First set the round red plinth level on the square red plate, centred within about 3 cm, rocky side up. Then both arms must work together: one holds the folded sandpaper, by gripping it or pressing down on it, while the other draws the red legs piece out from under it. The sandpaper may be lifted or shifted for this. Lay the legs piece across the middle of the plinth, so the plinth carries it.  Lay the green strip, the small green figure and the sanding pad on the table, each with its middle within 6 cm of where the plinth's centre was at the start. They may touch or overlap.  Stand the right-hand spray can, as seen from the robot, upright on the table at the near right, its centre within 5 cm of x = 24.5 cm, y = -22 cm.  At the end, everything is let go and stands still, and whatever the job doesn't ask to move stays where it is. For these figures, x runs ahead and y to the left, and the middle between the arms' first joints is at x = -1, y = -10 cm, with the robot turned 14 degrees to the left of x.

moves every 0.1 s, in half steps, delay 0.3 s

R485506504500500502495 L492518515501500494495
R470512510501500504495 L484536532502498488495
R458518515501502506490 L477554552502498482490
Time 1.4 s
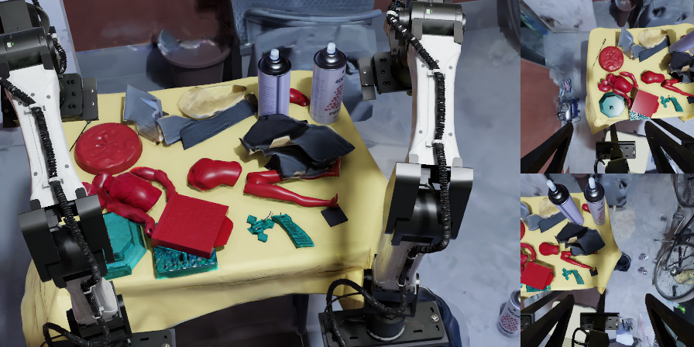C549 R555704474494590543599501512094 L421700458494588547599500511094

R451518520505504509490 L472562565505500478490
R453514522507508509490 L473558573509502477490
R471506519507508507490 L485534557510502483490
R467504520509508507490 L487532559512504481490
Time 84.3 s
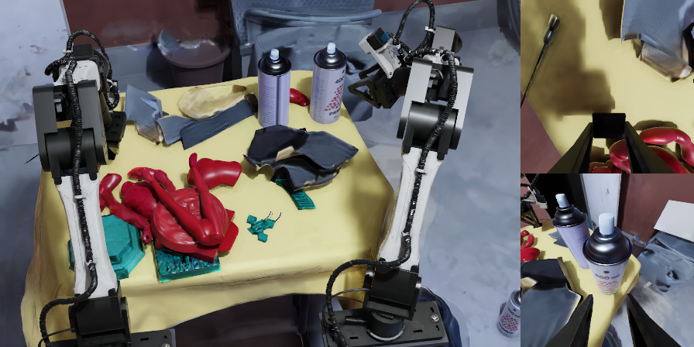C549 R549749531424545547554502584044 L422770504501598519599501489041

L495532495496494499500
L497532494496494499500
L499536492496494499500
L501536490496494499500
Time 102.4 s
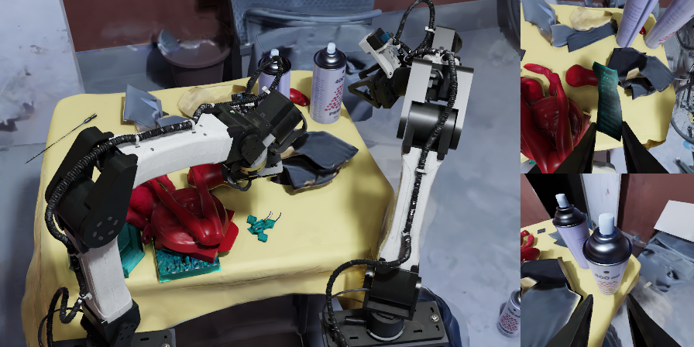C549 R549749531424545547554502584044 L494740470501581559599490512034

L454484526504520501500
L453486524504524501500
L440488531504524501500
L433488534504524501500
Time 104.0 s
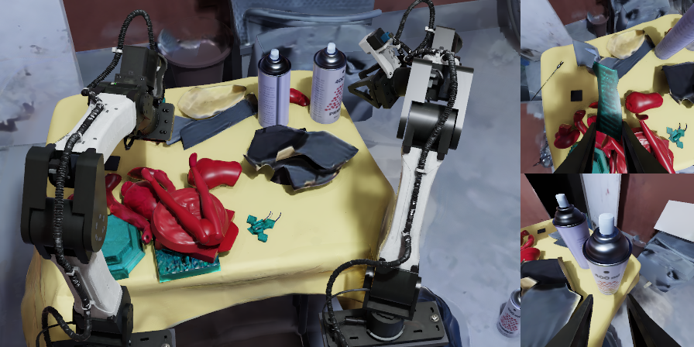C549 R549749531424545547554502584044 L449738489503581559599505488034

L463496550516530498500
L464498548516526498500
L458510547508526497500
L460514547505528495500
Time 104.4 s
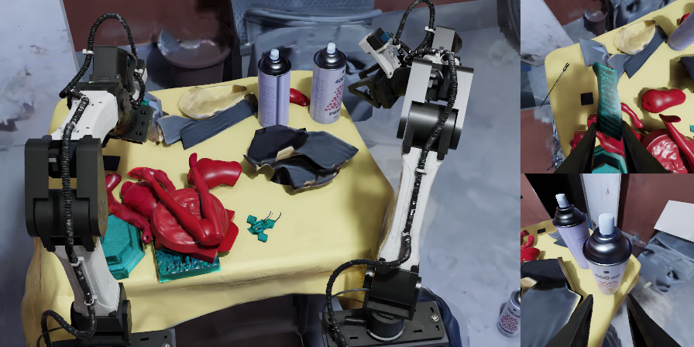C549 R549749531424545547554502584044 L440742492505582557598508480034

L472506543505524493500
L468520532499524492500
L468530526495526491500
L458544529491528491500
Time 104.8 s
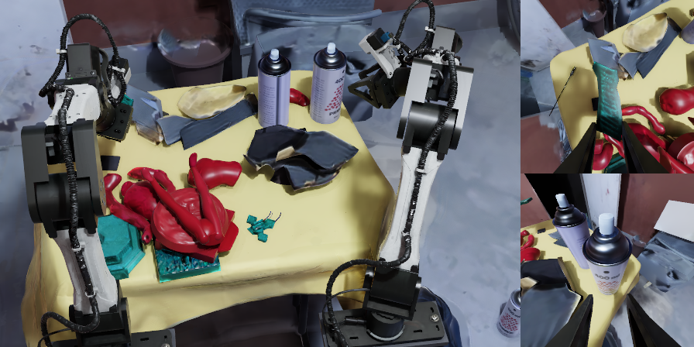C549 R549749531424545547554502584044 L428746498507583556596510473034

L453558520489526491500
L458562515487526490500
L464562512487526488500
L466558514489526489500
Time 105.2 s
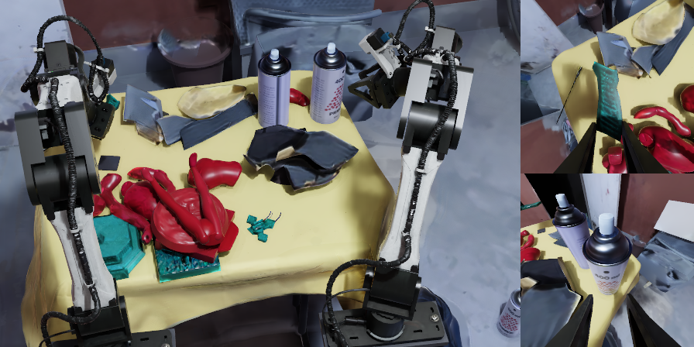C549 R549749531424545547554502584044 L419753503510586550594509466034

L466558512489524489500
L483540506494520487500
L495540505496518487500
L503538506498516486500
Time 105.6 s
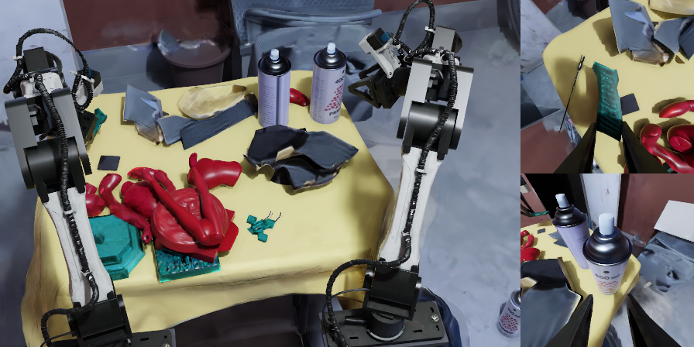C549 R549749531424545547554502584044 L410763505513590542590507458034

L503540510498514486500
L503538508498510486500
L507532505500508486500
L511526505502506486500
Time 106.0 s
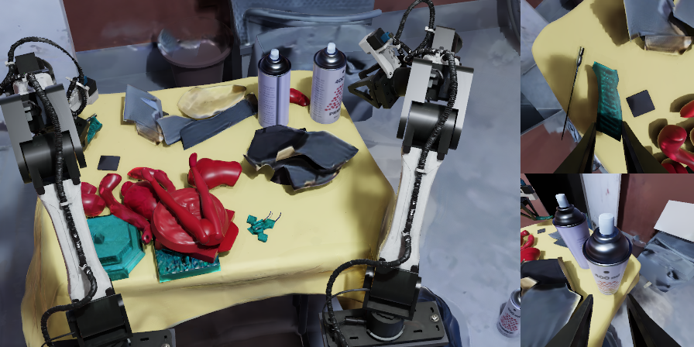C549 R549749531424545547554502584044 L407769507515591538588506453034

L513522508504506486500
L515524510504504486500
L513520512506504487500
L517520512506504487500
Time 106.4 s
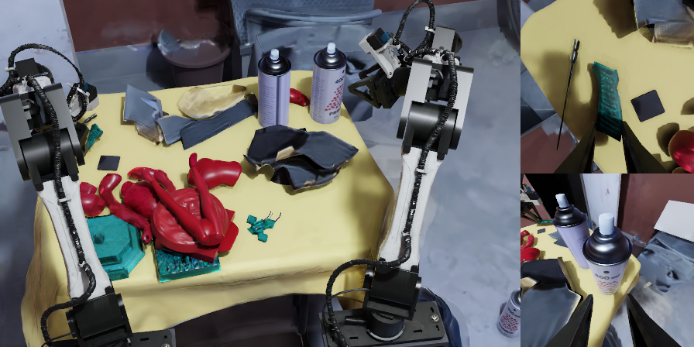C549 R549749531424545547554502584044 L407772506516592536587504452034

L519522512506504487500
L523524511506504487500
L523522509506504487500
L522520505504504486500
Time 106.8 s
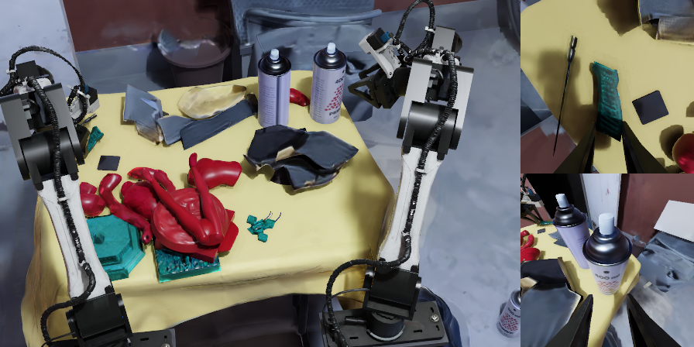C549 R549749531424545547554502584044 L407774507516592536587504452034

L520520503504504486500
L520520499502504486500
L520520499502504486500
L520520499502504484500
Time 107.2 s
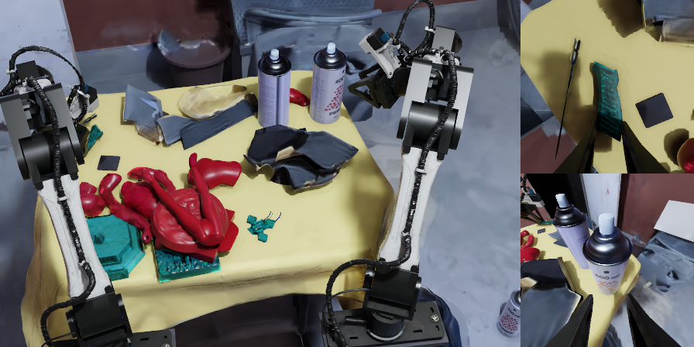C549 R549749531424545547554502584044 L406774508515592537587505452034

L521520497502504486500
L516514498502502488500
L512506500501502492500
L506498503
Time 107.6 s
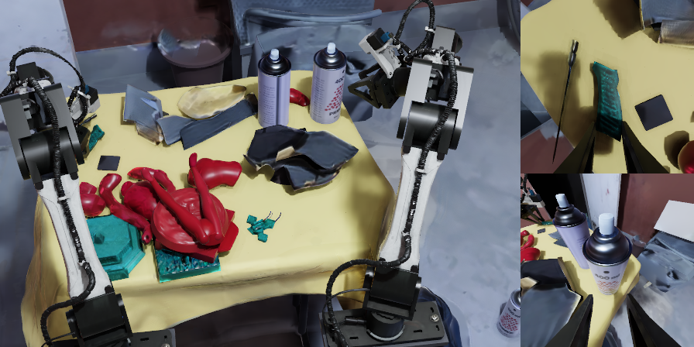C549 R549749531424545547554502584044 L408776508518591537587503451034

hold
hold
hold
hold
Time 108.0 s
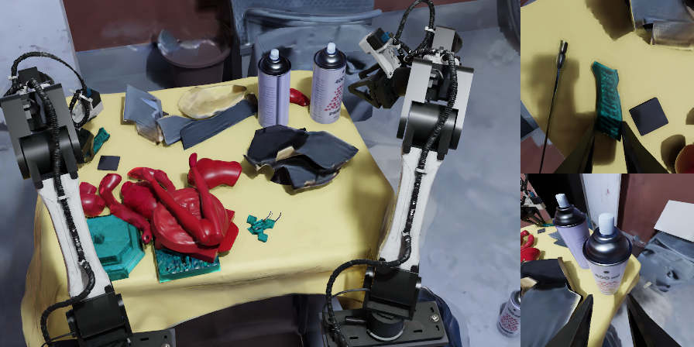C549 R549749531424545547554502584044 L410777508522590538587500450034

R498500500500500500540 L498500500500500502514
R500500500500500500540 L498500500500500502512
R500500500500500500531 L498500500500500502507
R500500500500500500511
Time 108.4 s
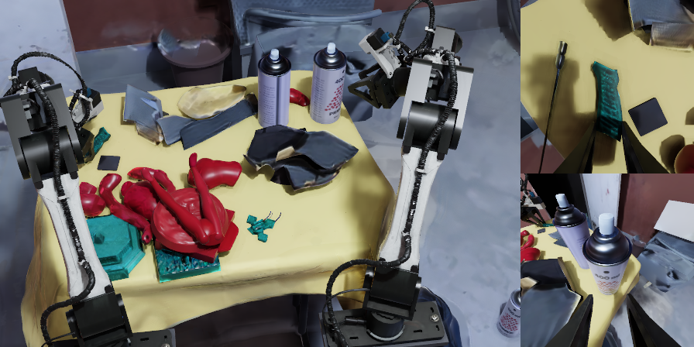C549 R549749531424545547554502584053 L410777508522590538587500450036

R500500500500500500506
hold
hold
hold
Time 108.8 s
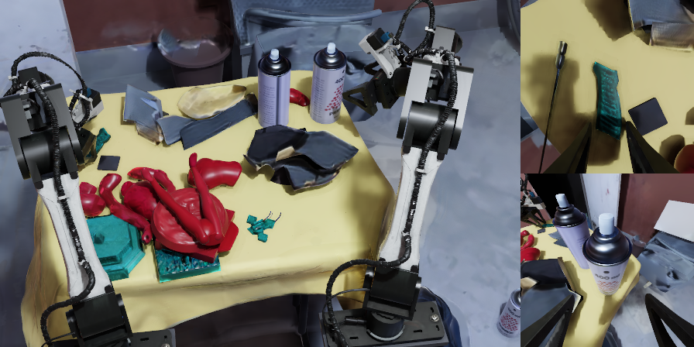C549 R549749531424545547554502584093 L410777508522590538587500450045

L497476492
L498454482
L511430475502502502500
L524406469507504505500
L538386467511506507500
L546380468515508508500
L539412479511508507500
L541426475509508505500
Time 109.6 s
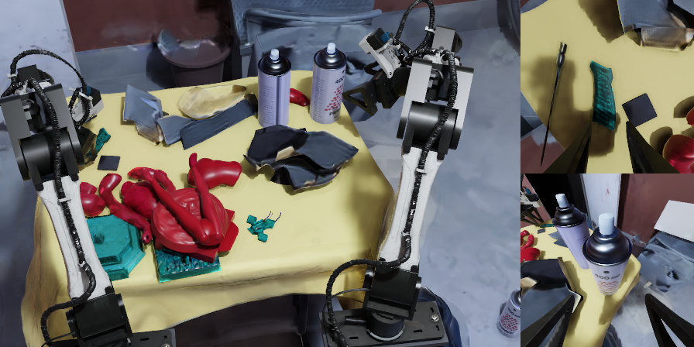C549 R549749531424545547554502584093 L411770505522589539586501450045

L544430469507506505500
L536438470505504505500
L544422471511506507500
L548416470513506508500
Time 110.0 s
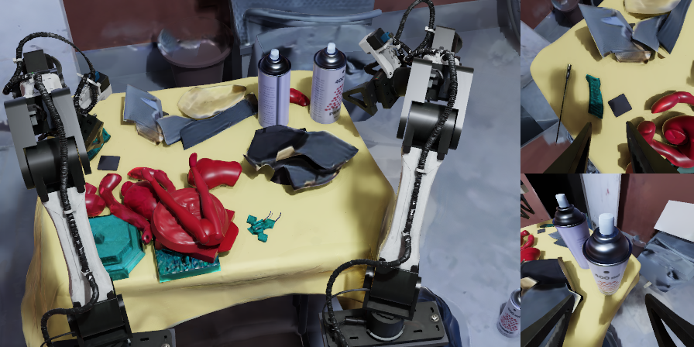C549 R549749531424545547554502584093 L418760502522588543584506446045

L538434471509502505500
L544432471511502505500
L551434466511502505500
L540448467509502505500
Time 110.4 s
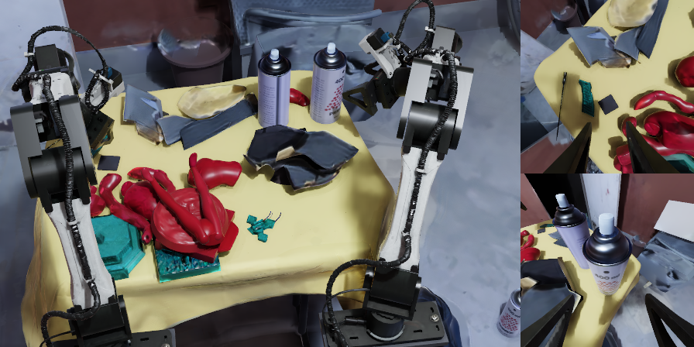C549 R549749531424545547554502584093 L425751500522586546581511442045

L548442468507504505500
L553444464505504505500
L556450459501504504500
L569454450500506502500
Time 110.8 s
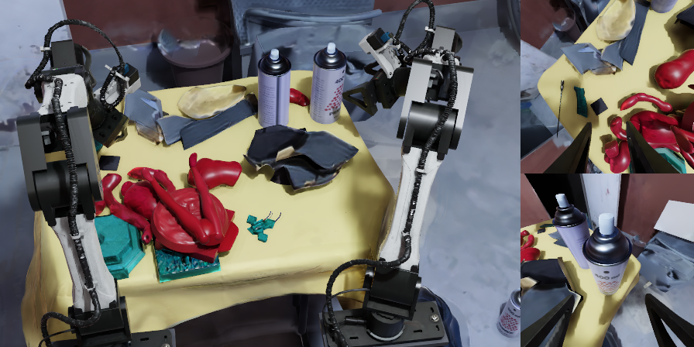C549 R549749531424545547554502584093 L432746496522585549578514439045

L569458446498506502500
L559466449496504501500
L561472445494504501500
L562478443494502503500
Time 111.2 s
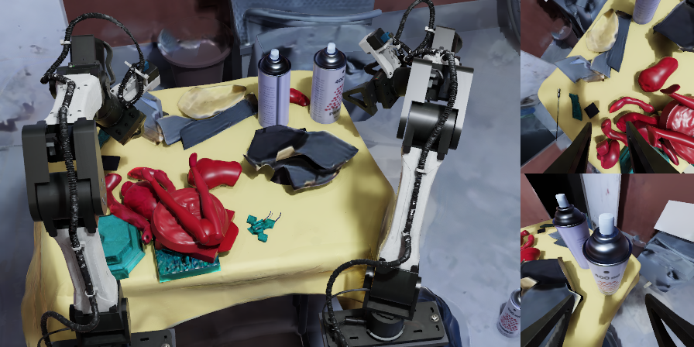C549 R549749531424545547554502584093 L444740492524584548574516435045

L551482450
L553482448496500501500
L553482448496500501500
L540482457
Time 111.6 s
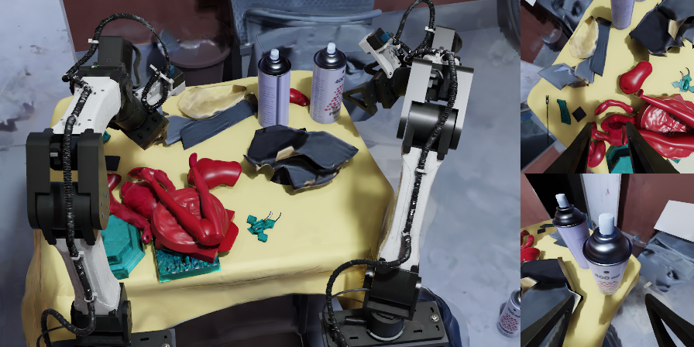C549 R549749531424545547554502584093 L456739486526586543569515429045

L548484456498502502500
L550490454498502502500
L538490458
L544496457498502502500
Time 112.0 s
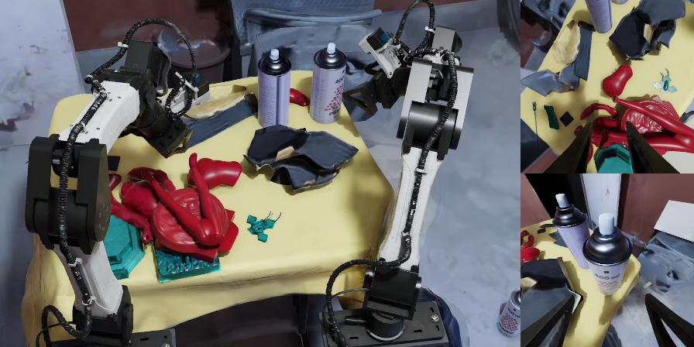C549 R549749531424545547554502584093 L465739481528587540566513426045

L546498457500502502500
L535496466
L543504465499502504500
L544508469497502506500
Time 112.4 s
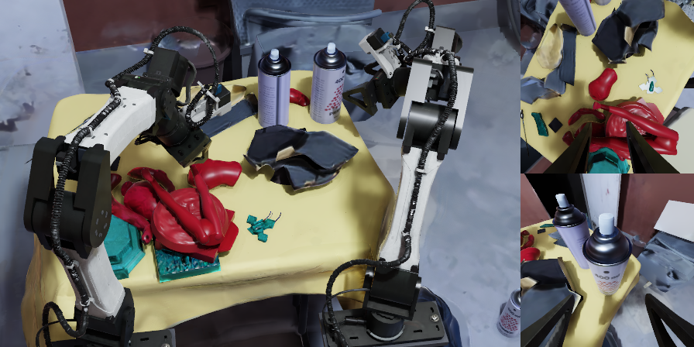C549 R549749531424545547554502584093 L474741475529589535563511423045

L535506476
L539524475491502509500
L537542476484502514500
L531542480484500514500
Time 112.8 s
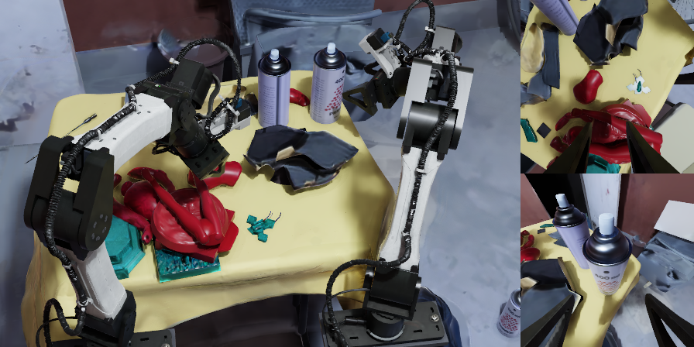C549 R549749531424545547554502584093 L483743469529590531557510419045

L535540480486502514500
L532530486488500513500
L527522491491500511500
L523522493493500511500
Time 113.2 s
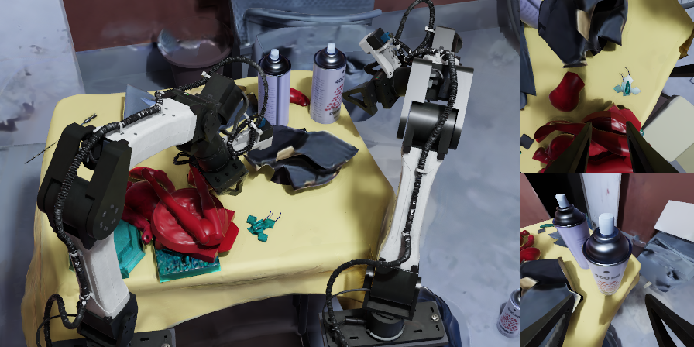C549 R549749531424545547554502584093 L489753465524595521554505416045

L517514496495500509500
L516510498495500509500
L514508500497500508500
L512504502497500506500
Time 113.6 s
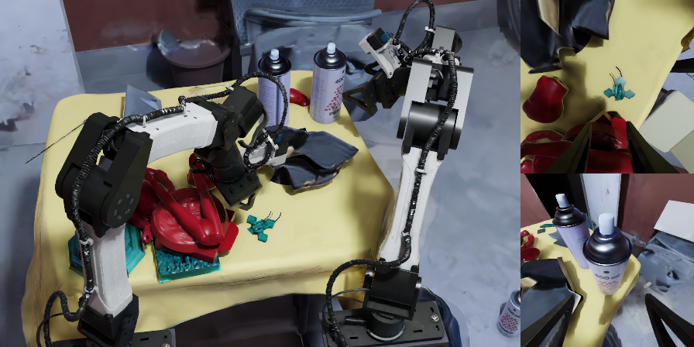C549 R549749531424545547554502584093 L494760463520597514551502414045

L506496501
L506494503499498504500
L508494503499498504500
L510498501499498506500
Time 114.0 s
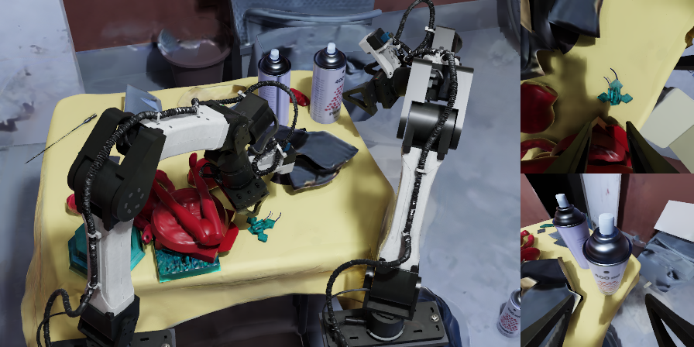C549 R549749531424545547554502584093 L496764462518598510549500413045

L510500499499500506500
L506498501
L504492502
L501488506
